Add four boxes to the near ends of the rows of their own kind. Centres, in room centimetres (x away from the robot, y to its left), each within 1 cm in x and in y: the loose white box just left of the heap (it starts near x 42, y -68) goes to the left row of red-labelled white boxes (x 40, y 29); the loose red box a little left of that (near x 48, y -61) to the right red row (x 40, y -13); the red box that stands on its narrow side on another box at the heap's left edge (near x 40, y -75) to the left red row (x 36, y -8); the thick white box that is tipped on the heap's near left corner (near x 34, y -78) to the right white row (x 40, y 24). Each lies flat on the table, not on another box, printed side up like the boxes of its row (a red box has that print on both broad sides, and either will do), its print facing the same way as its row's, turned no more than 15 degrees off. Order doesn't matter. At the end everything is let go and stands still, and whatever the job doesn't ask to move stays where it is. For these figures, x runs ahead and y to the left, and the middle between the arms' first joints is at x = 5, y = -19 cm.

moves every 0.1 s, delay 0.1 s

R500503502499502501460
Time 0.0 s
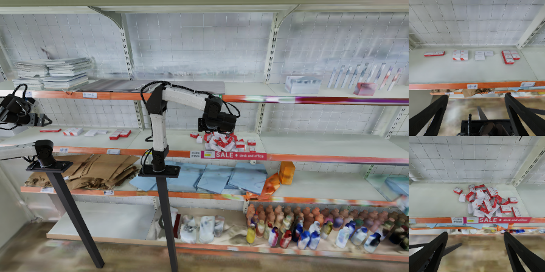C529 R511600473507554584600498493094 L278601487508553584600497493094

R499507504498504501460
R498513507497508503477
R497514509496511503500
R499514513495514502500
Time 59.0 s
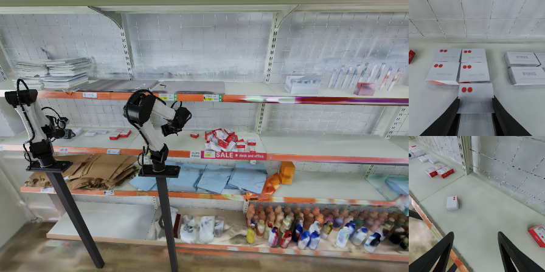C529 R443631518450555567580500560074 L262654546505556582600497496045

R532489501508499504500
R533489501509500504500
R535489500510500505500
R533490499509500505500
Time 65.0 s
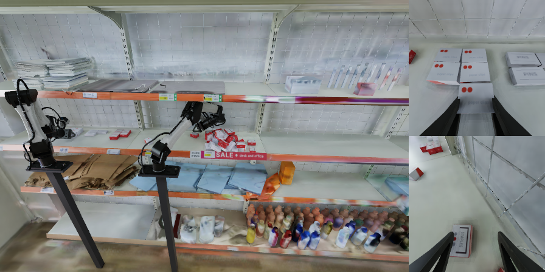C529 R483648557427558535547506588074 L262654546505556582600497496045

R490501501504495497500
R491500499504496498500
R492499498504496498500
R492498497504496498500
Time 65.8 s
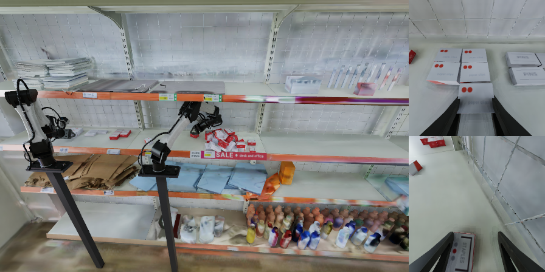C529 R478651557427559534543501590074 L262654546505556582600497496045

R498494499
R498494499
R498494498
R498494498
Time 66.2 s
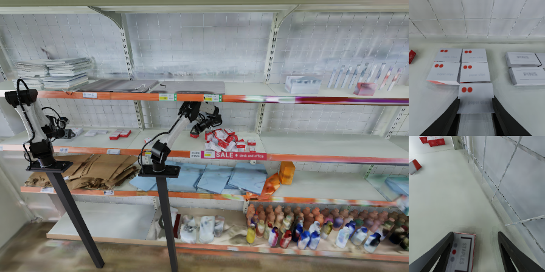C529 R478652557427559534543500590074 L262654546505556582600497496045

R498494498
R498494498
R498494498
R498494498
R498493498
R498494498
R498495498
R498497497
R497498497
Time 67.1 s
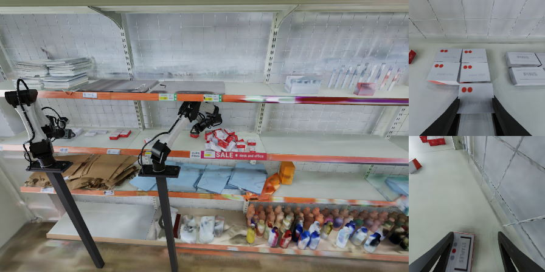C529 R478651557427559535542498591074 L262654546505556582600497496045

R498498497
R498498497
R498497498
R498497498
R498497498
R498497498
R498497498
R498497498
R498497498
R497498496498499502509 L501500500500500500526
R497500495497499502509 L501500500500500500527
R497502494496499500500 L500500500500500500522
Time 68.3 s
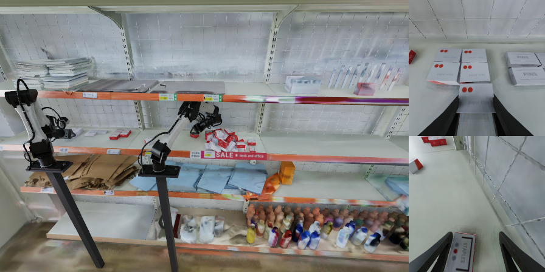C529 R478650556427559533541500591083 L262654546505556583600497496069

R499506494495499499500
R501511492494498496500 L499494494
R501515490492497495500 L499488488
R502518489491496493500 L505481476
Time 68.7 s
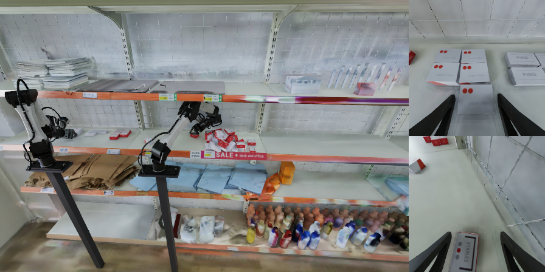C529 R478651555428562531540501592083 L262653546505555583600498496070

R502519488490496493500 L512479464498501499500
R501517491492497494500 L513494463494501497500
R501515492493497496500 L526508465491503495506
R501515492493498496500 L539516468488506494506
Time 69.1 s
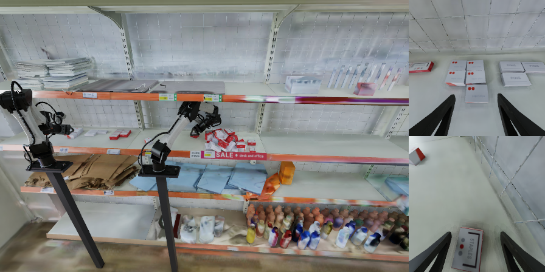C529 R478654553430567526537504593083 L263642542502550586600502497072

R501514493494498497500 L543517468488506495500
R500513494495499498500 L545513474490506496500
R500512495495499499500 L543517477489505496500
R499512495495499499500 L538521478488504496500
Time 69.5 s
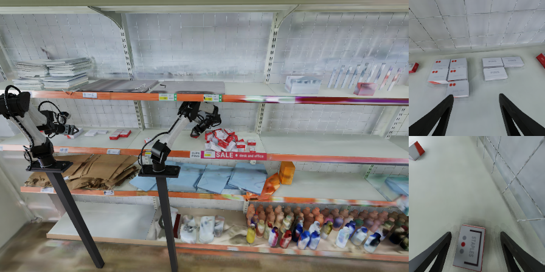C529 R479655552432569524537504593083 L278641538513553584599500485075

R499512496496499499500 L537521480488503497500
R499511496496499500500 L537519481489503498500
R498511496496499500500 L534518482490502499500
R498511496496500500500 L532518481490502500500
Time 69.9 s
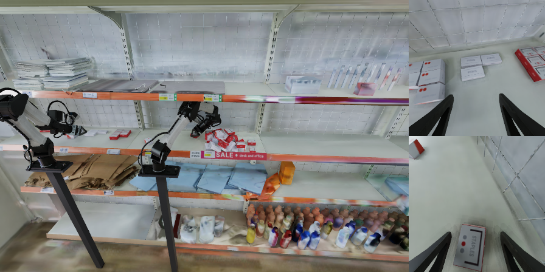C529 R479655552432570523536505593083 L293641537523556580597497474075

R498510497496500500500 L531517481491502500500
R498510497496500500500 L529516482491502501500
R499511497496500500500 L529515483492502501500
R499510496496500500500 L529513484493502502500
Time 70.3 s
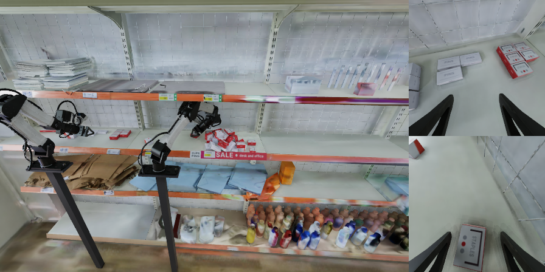C529 R479655552432570523536505593083 L306643534530558576594496466075

R499510496496500500500 L526512486493501502500
R499510496496500500500 L527511487494501502500
R499510496496500500500 L528509489494501502500
R499510497496500500500 L526505492496501502500
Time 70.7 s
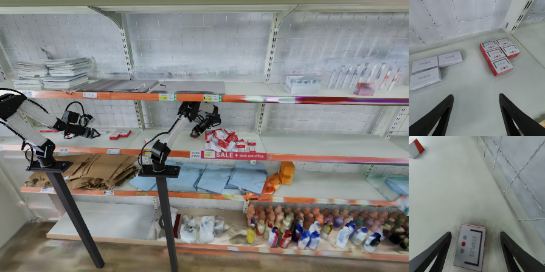C529 R479655552432570523536505593083 L319645530536561571591495458075

R498510497497500500500 L527502494497501502500
R498509497497500501500 L528502494498501503500
R498509498 L527502494498501503500
R499508498 L528501494499501502500
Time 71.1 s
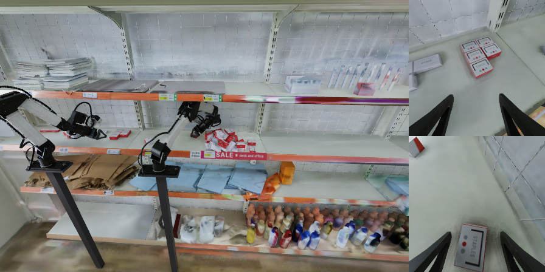C529 R479656552433571522536505593083 L332644527541562567587495451075

R499508498 L528501494499500502500
R499508498 L527501494500500502500
R499508498 L529498495501500502500
R499508498 L530497495502500501500
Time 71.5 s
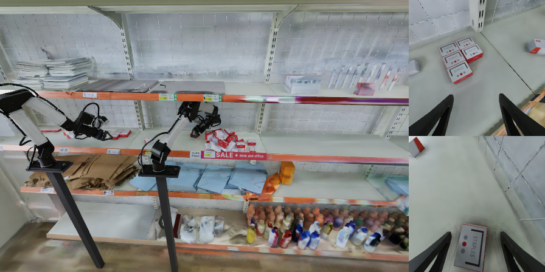C529 R479656552433571522536505593083 L344645524545563563584495445075

R499508498 L528497496502500501500
R499508498 L529497496502500500500
R499508499 L531496496503500500500
R499507499 L530495497503500500500
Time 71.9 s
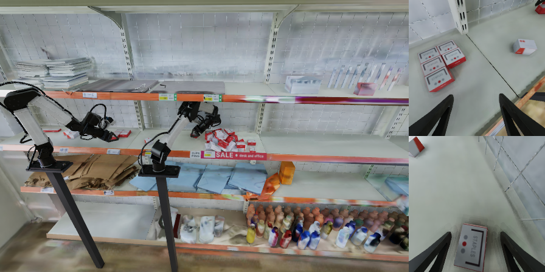C529 R479656551433571522536505593083 L356645520548563560580496440075

R499507499 L532495497504500499500
R499507499 L532496497504500499500
R499507499 L530497497504500500500
R499507499 L532497497504500499500
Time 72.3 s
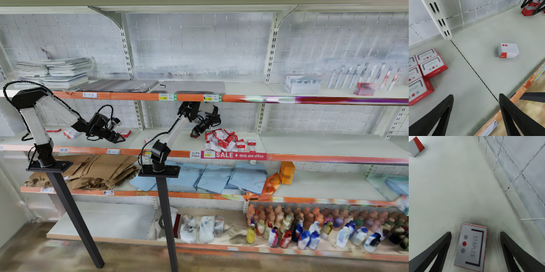C529 R479656551433571521536506593083 L369645516552562559576497435075

R499506499 L534497497504499499500
R499503500 L532498498504499499500
L533500499504499499500
L531501501504499499500
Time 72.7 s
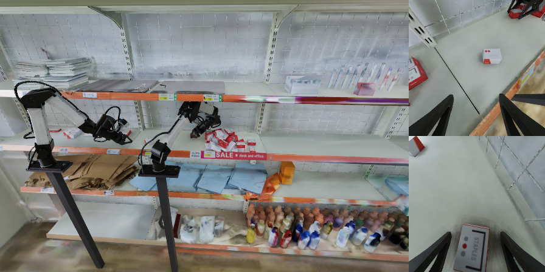C529 R479657551432570521536507593083 L381644514556560558573497432075

L530503502504499499500
L517501503503498500500
L512503507503497500500
L511504510502497500500
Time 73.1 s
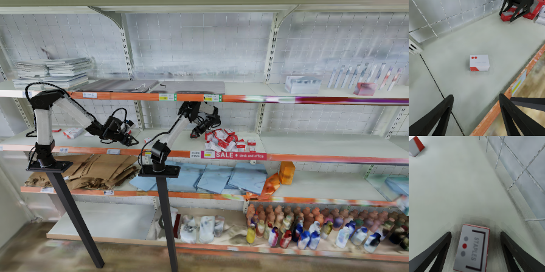C529 R479657551432570521536507593083 L390645513558558558572498430075

L512506510502497500500
L510506509502498501500
L507504507502498501500
L506504508502498501500
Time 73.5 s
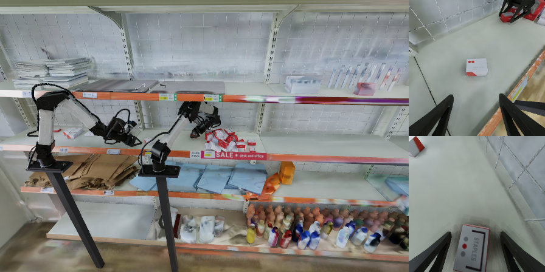C529 R479657551432570520536508593083 L394647515558558558572498430075

L504505509502498501500
L503506509502498501500
L502506510502498501500
L501505510502498501500
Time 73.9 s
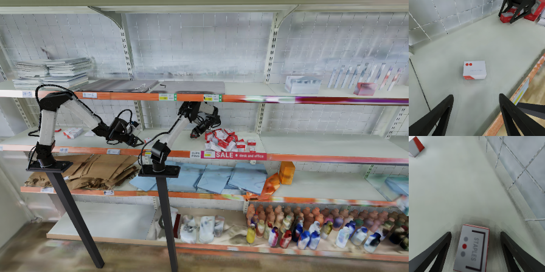C529 R479657551432570520536508593083 L397649515558557558572498430075

L499503509502498501500
L498502508502498501500
L497501507502498501500
L497502507502498502500
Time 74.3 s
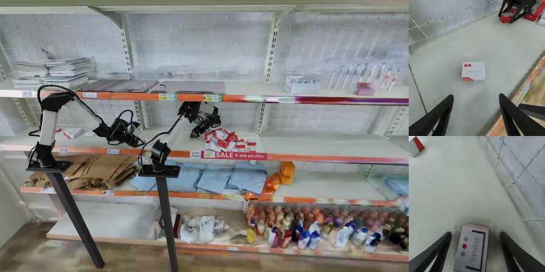C529 R479657551432570520536508593083 L397649516558557558572497430075

L497502507502498502500
L497502507501498502500
L496503507501498502500
L496503506501498502500
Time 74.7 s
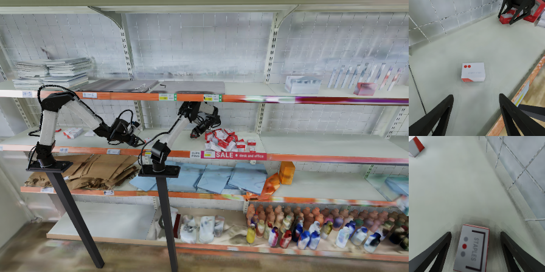C529 R479657551432570520536508593083 L398649516559556558572497430075

L495504505501498502500
L495504505501498502500
L495504506501498502500
L495504506501498502500
L495504506501498503500
L495504506501498503500
L495504506501498503500
L495504506501498502500
L495504506501498503500
L495504505501498502500
L495504505501498502500
L495504505501498502500
L495504505501498503500
L495503505501498502500
L495503505501498502500
L496502505
L496502505
L499503508501497502500
L502503510501496502500
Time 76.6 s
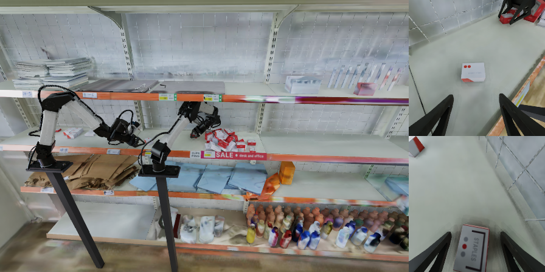C529 R479657551432570520536508593083 L398649516559556558572497431075

L504503512501495502500
L502504513501495503500
L502509515500495503500
L500514515499496504500
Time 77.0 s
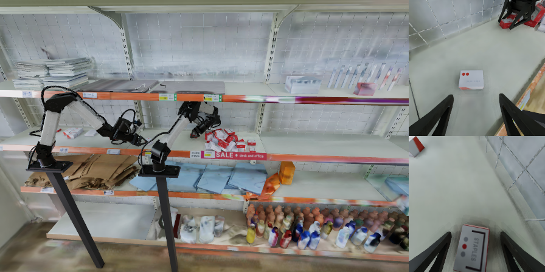C529 R479657551432570520536508593083 L403648519559554561573497432075

L497516513499496505500
L496515512499497505500
L497513510499497504500
L497512510499498504500
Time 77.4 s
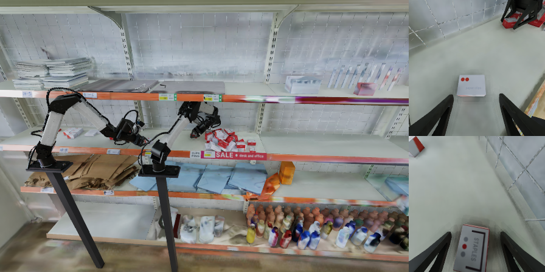C529 R479657551432570520536508593083 L405651522557554561574497433075

L496512509499498504500
L496512509499498504500
L497511509499499504500
L497510508499499503500
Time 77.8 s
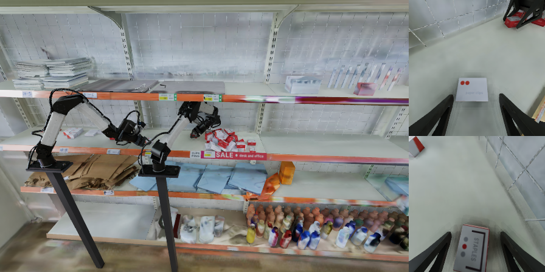C529 R479657551432570520536508593083 L405653524557555562575498434075

L496510507499499503500
L496509505499499503500
L497507504499500503500
L497505504
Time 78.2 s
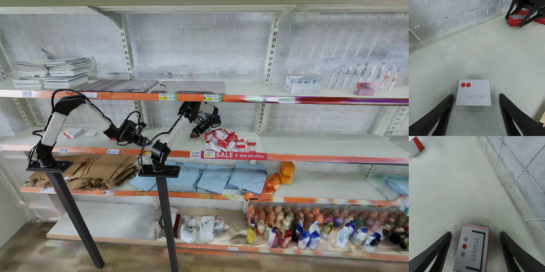C529 R479657551432570520536508593083 L406654525556555562575498434075

L496505503
L495506503499500503500
L495507503499500503500
L495507503499500503500
L495507503499500503500
L495507502499500503500
L495507502499500503500
L496506502499500503500
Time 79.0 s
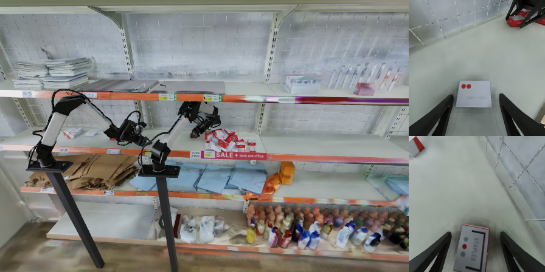C529 R479657551432570520536508593083 L405654525556555562576498434075

L497506501499500503500
L497506501499500503500
L496506501499500503500
L496506501499500503500
L496506501499500503500
L496506501499500503500
L496506501499500503500
L496506501499500503500
L496505500499500503500
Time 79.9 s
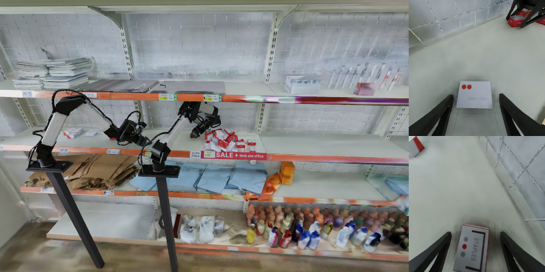C529 R479657551432570520536508593083 L405654526555555562576498435075

L497504500
L498503499
L499502499
L499502499
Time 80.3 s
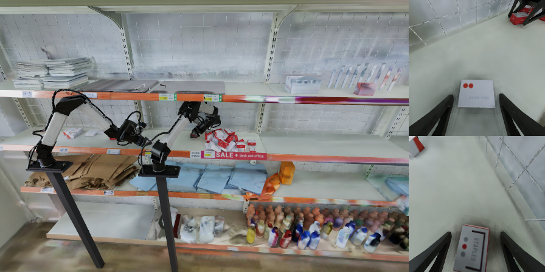C529 R479657551432570520536508593083 L405655526555556562576499435075

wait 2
R501501500500500500460 L499501499500501501460
R501501500500500500460 L499501499500501501460
R501500499500500500460 L499501499500501501460
R502499498500500500460 L499501500500500501460
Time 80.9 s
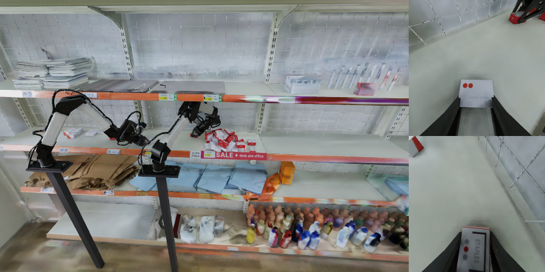C529 R478658552432570521536507593039 L405655526555556562576499435044

R502499498500500500463 L499501499500500501460
R502499498500500500463 L499501499500500501460
R502499498500500500463
R502499498
R502499498
R502499498
R502499498
R507492501501502502490 L497493497
R512486504502504504490 L495485495
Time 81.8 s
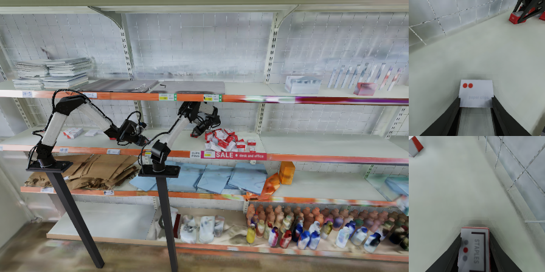C529 R478658552432570521536508593039 L405655526555556562576499435044

R521474510504508507490 L483474494
R526462513507512510490 L471463494499500502490
R529455512508516514490 L462458497499499501490
R527452510508518516490 L460456502
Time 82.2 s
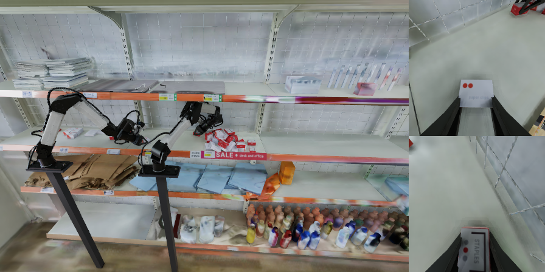C529 R486654556433568529542503591039 L398650524551560561576502435044

R520456509507516517490 L463465504500499498490
R516459507507516518490 L460475502499499499490
R514459505507516519490 L460480501
R513459501506516519490 L462480500499500498490
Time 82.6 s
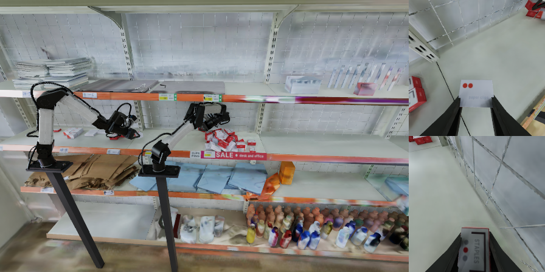C529 R493647559432560542554503584039 L385643527548561563578503438044

R518456502507516519490 L462478502499500497490
R521453502509516518490 L462477503500500497490
R520452502510515518490 L464480502500501497490
R518452496510515520490 L462482501500501497490
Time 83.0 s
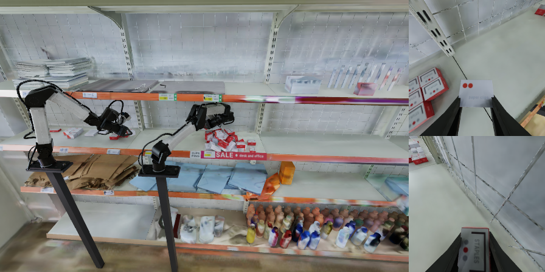C529 R500641561433550555565504576039 L372638530545562565581503441044

R520451495511515520490 L461484500499501497490
R520451495512513519490 L464485499
R527445494516514515490 L464485500500501497490
R532443491519514513490 L463486499500501497490
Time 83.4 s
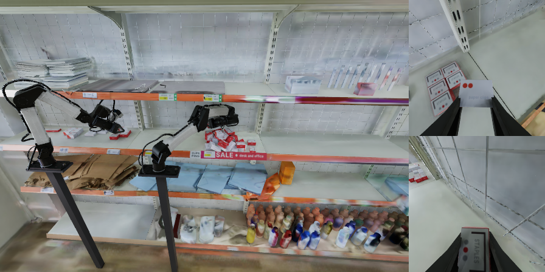C529 R507635559434537566573508568039 L359635532543562565582503443044

R531450488517513513490 L464489498
R536449484517513509490 L463490498500501498490
R538450481517513507490 L463491497501501498490
R535453480515512506490 L466492496501501497490
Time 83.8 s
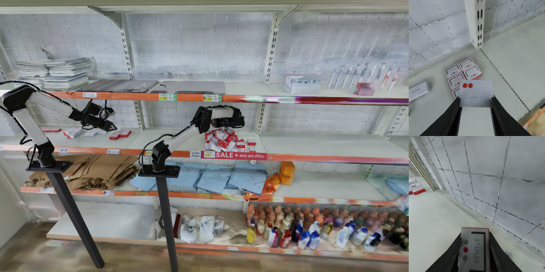C529 R517629555441525576580509559039 L346633534540563567585503447044

R533459476512512507490 L465493496501500497490
R531464472509512508490 L464493496501500497490
R527467472507511508490 L466494496501501497490
R527466469506511507490 L466495495501501497490
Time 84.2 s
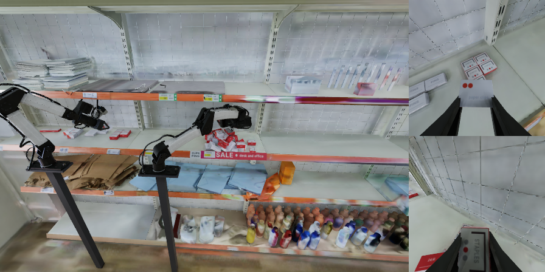C529 R528625548449520584586506551039 L332632536536563569588503452044

R526465466506511507490 L466496494501501497490
R523464467506511506490 L469497493501501497490
R520463464506511505490 L468496493502501497490
R517461461507511503490 L468497493502501497490
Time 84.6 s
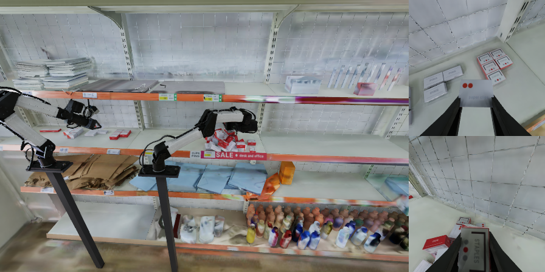C529 R536627538457519588590511542039 L318632537532563571590503457044

R515454464508510499490 L470497493502501497490
R512447462510509493490 L471497492503501497490
R508447460511509488490 L470497491503501497490
R502451461510508489490 L472498491504501497490
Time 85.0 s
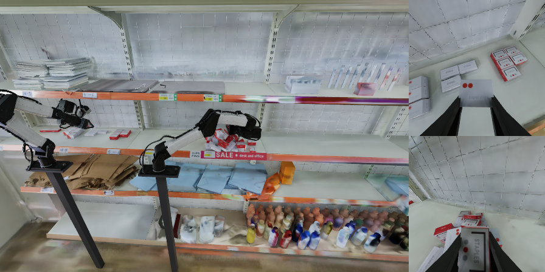C529 R540626527464518592593515533039 L304632537526563573593503464044

R493455466508506489490 L472498491504501497490
R489457471506505487490 L472498491504501497490
R484461477505503487490 L474497491505501498490
R480466483503501485490 L474496491505501498490
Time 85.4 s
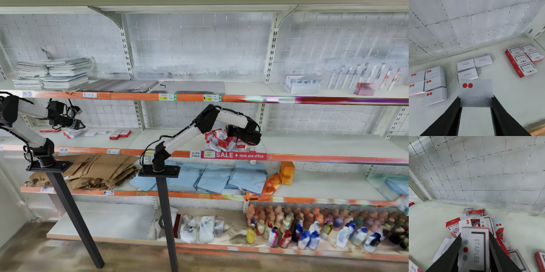C529 R536623517468518593594517529039 L290632536520563575596503472044

R478472487502500484490 L474497490506501498490
R477478489502499485490 L476497491506501498490
R474482493501499484490 L476498491506501498490
R470485497501498484490 L475498491506502497490
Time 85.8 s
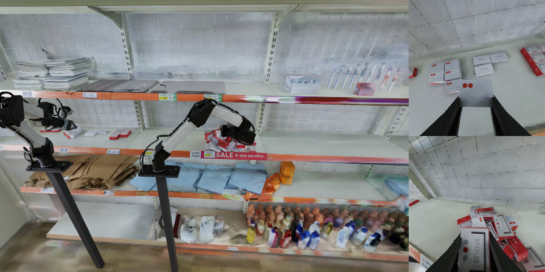C529 R527624514467522592594515530039 L277632534514561578598505479044

R470485499501498485490 L476500492506501497490
R471486503501497485490 L476502493506501497490
R469489506501496487490 L476501496507502498490
R469490506500496488490 L476499498508501498490
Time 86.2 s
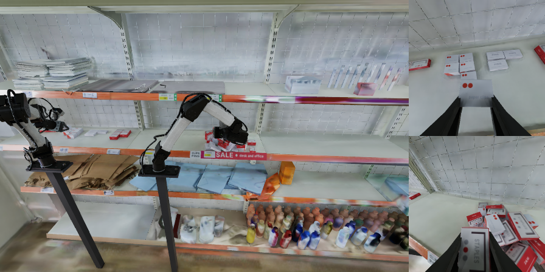C529 R514627513464528589593512534039 L264635530509561578599502487044

R469490507500497488490 L474498502510501500490
R469491507500497488490 L471495506512501501490
R471490507501497489490 L470494508512501502490
R472491508501497489490 L472498513511501502490
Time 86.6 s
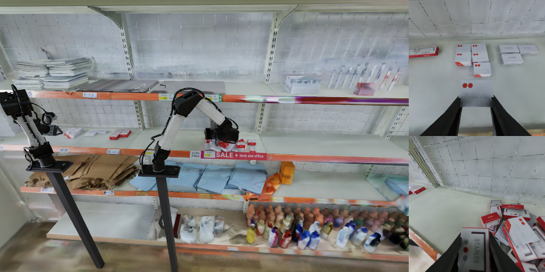C529 R501631515460534585592511539039 L254641527507562578600497494044

R470493508501497489490 L473500520512501502490
R472493507501498490490 L476500522511501502490
R472492508501497489490 L482501524511501502490
R472493509501497489490 L488498527511501503490
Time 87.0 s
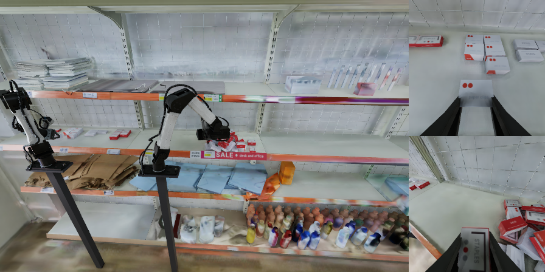C529 R489635516457539581590511543039 L247649530506563578600495497044

R473493509502497490490 L492497528510501502490
R471493511501497490490 L496493528510501502490
R472493512501497490490 L498489528510501503490
R474492511502497490490 L499487526509501504490
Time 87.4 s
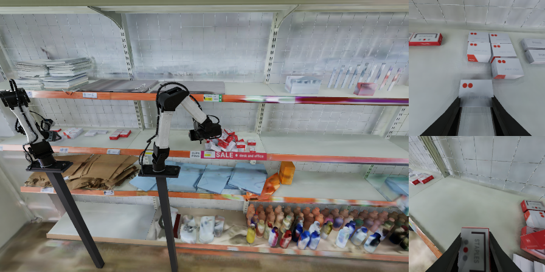C529 R475638518453546575587512548039 L246653534507561579600494496044

R473491512502497490490 L497486520508500503490
R472491513501497490490 L496485515507500503490
R473490513501497490490 L496485511507499502490
R473490514501497490490 L498487510506500502490
